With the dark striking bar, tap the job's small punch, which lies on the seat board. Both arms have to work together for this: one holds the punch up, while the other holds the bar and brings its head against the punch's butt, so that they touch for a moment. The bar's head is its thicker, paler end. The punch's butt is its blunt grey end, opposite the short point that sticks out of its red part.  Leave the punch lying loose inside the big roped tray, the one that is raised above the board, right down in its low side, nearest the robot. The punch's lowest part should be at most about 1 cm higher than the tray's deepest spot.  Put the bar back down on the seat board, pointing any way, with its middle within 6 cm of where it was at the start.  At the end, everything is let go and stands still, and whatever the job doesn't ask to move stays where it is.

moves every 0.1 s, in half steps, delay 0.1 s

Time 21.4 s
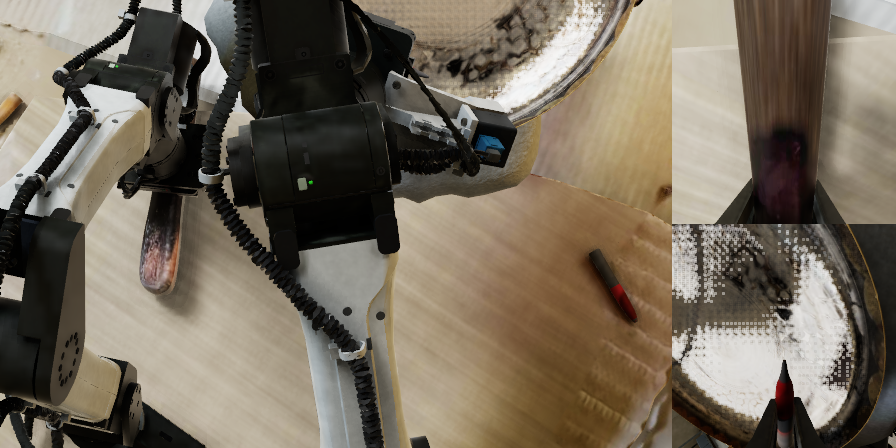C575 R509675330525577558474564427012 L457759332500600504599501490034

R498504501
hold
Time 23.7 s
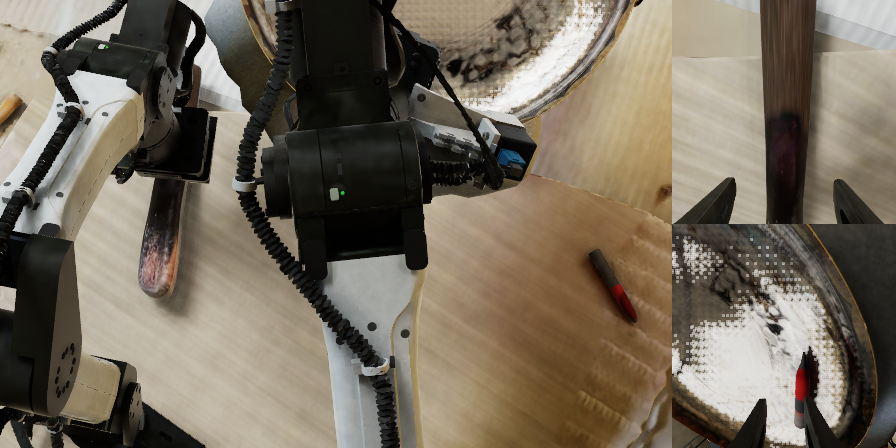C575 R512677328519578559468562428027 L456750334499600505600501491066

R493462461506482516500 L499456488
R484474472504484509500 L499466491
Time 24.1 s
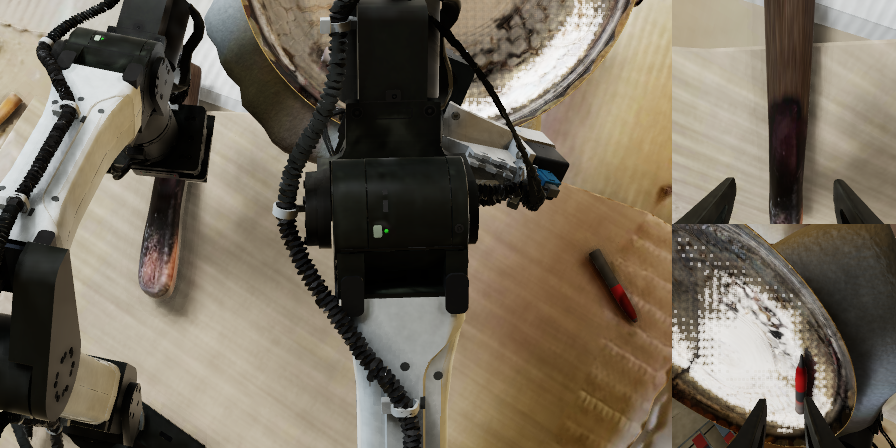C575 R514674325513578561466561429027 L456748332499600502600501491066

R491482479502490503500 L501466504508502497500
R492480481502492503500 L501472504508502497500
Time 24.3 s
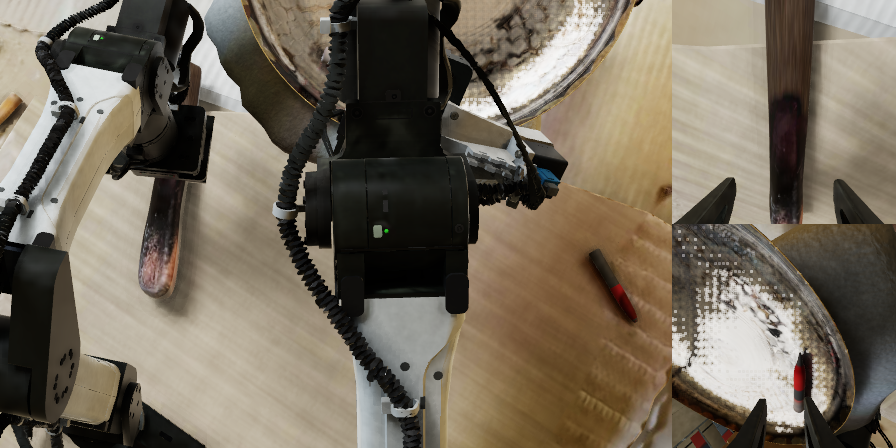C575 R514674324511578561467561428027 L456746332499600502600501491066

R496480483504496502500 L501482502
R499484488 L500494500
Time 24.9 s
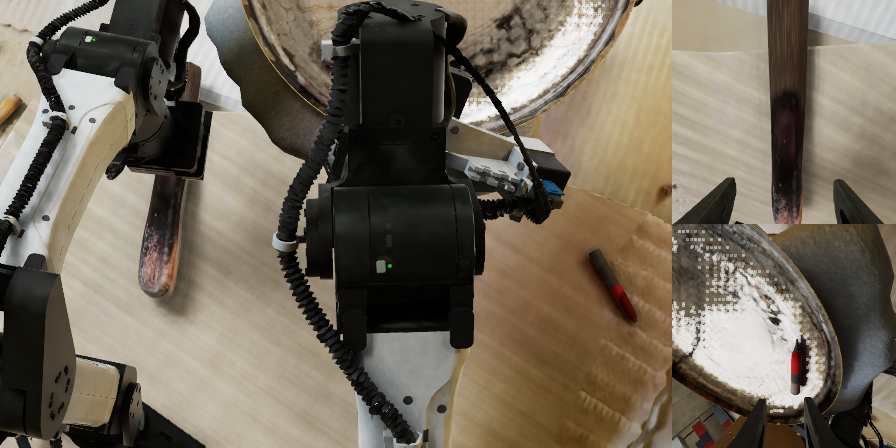C575 R513670321509577563469562428027 L456743332499600505599501490066

R502508506
R502508506
R502508506
R501508504
R501508504
R499508506
R499508506
R499506506
R499506506
R499504506
R499504506
R501502504
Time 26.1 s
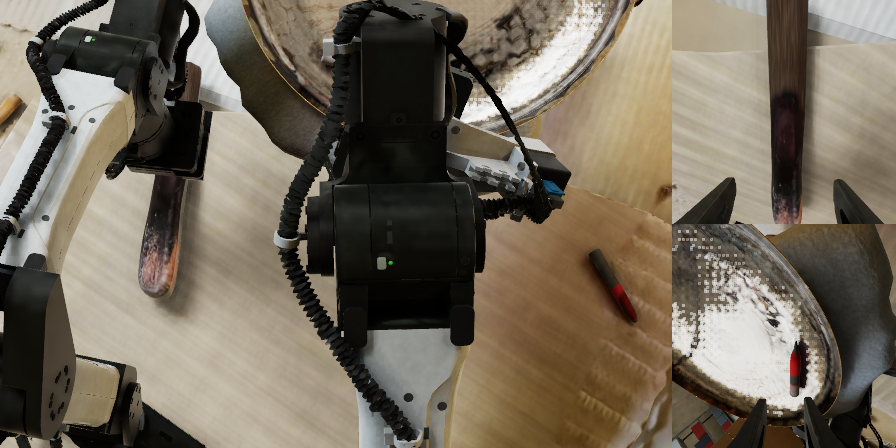C575 R513671322509578562468562428027 L456743332500600505599501490066

hold
hold
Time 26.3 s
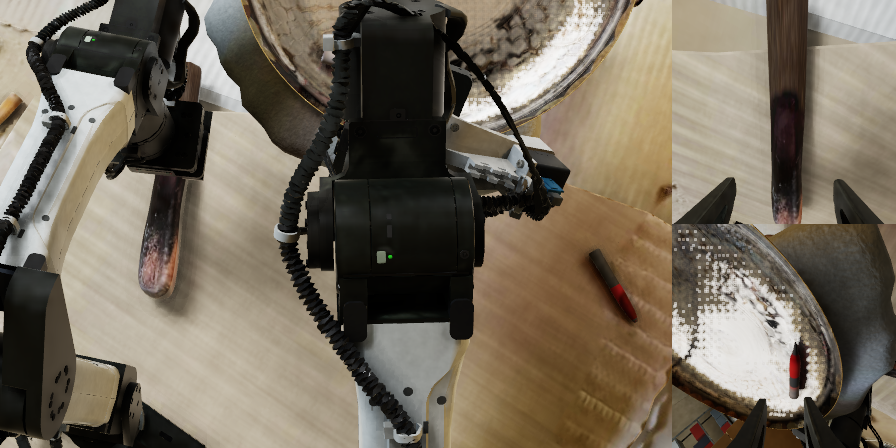C575 R513672322509578562469561428027 L456743332500600505599501490066

hold
hold
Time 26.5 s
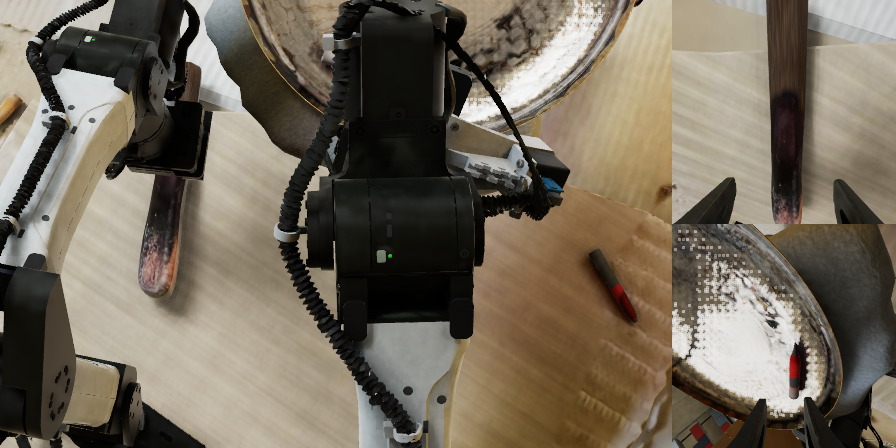C575 R513672322509578562469561427027 L456743332500600505599501490066

hold
hold
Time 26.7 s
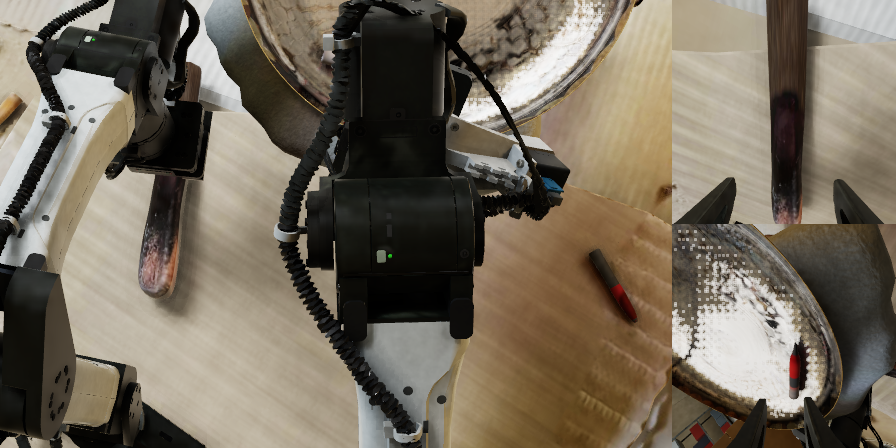C575 R513672322509578562469561427027 L456743332500600505599501490066

hold
hold
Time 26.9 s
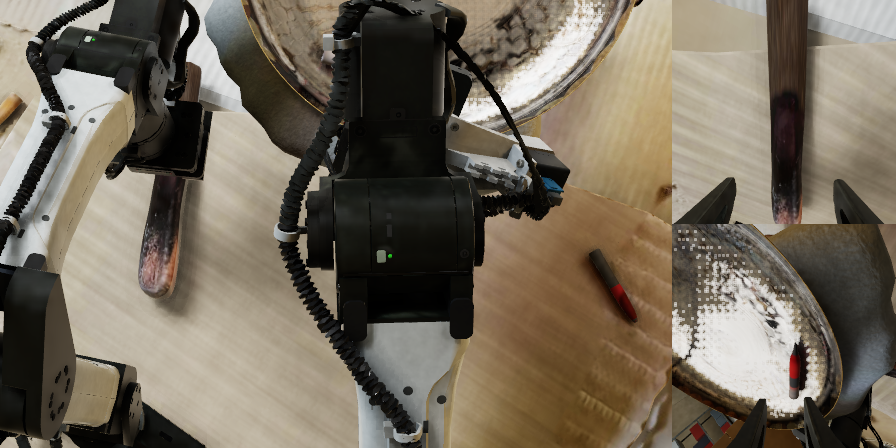C575 R513672322509578562469561427027 L456743332500600505599501490066

hold
hold
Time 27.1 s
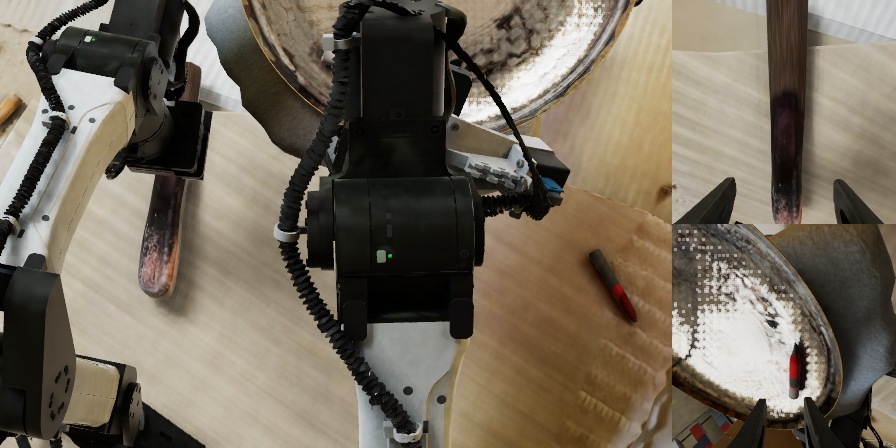C575 R513672322509578562469561427027 L456743332500600505599501490066

hold
hold
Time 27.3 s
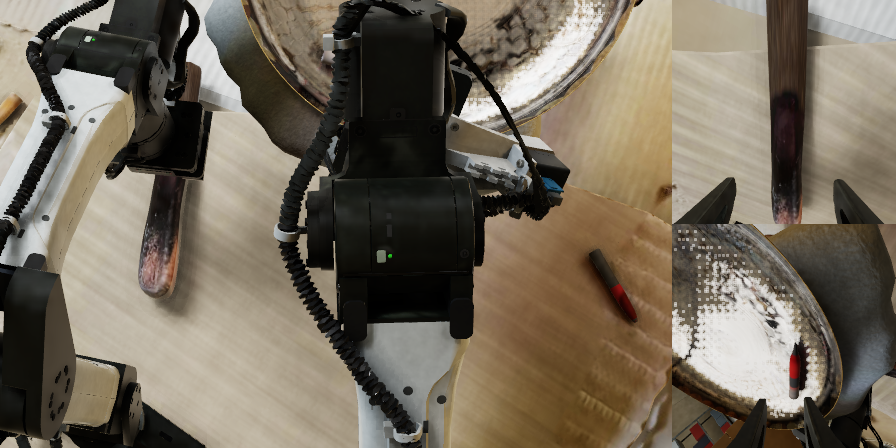C575 R513672322509578562469561427027 L456743332500600505599501490066

hold
hold
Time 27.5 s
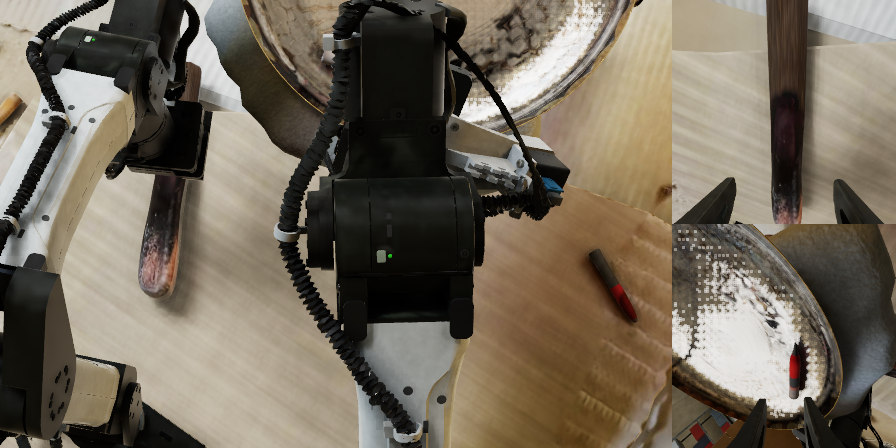C575 R513672322509578562469561427027 L456743332500600505599501490066

done
